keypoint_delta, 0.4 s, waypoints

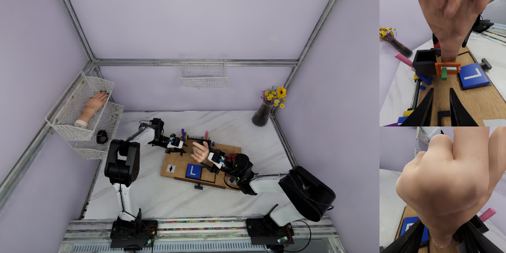R 81 719 401, -86 9 50, 44 -36 82, 62. L -18 745 461, 92 38 -11, -27 38 -89, 29. Camera 883, 1 77 63, 100 -1 0

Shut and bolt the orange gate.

R501501509517486530479515464 L500500500501498504499502496
